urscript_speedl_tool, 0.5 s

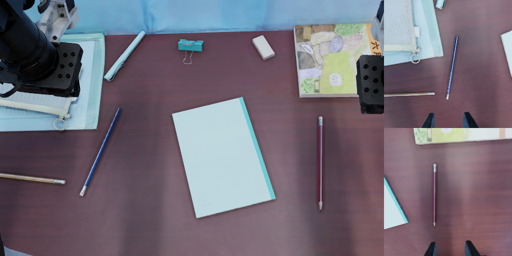R 222 514 261, -1 99 11, 100 2 -7, 30. L -230 507 305, 2 99 11, 98 0 -18, 30. Camera 699, -7 91 42, 100 7 0

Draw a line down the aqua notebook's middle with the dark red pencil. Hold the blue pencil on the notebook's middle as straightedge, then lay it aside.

speedl(in_tool([-0.015, -0.044, 0.109, -0.02, -0.32, 0.05]), a=5) # right
rq_move(174) # right
speedl(in_tool([0.013, 0.021, 0.099, -0.02, -0.29, 0.13]), a=5) # left
rq_move(175) # left
